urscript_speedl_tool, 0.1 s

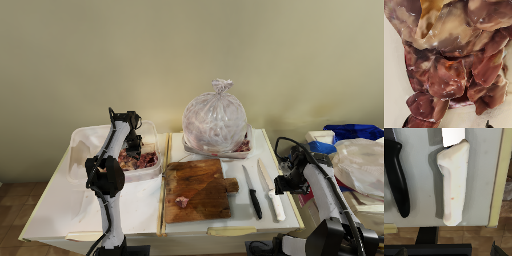R 364 734 299, 1 100 1, 100 -1 1, 64. L -302 753 516, -1 100 -1, -13 1 99, 56. Camera 886, -2 74 68, 100 3 0

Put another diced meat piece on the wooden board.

speedl(in_tool([0.000, 0.000, 0.000, 0.00, 0.00, 0.00]), a=5) # right
rq_move(78) # right
speedl(in_tool([0.002, 0.004, 0.074, -0.04, -0.01, 0.20]), a=5) # left
rq_move(98) # left
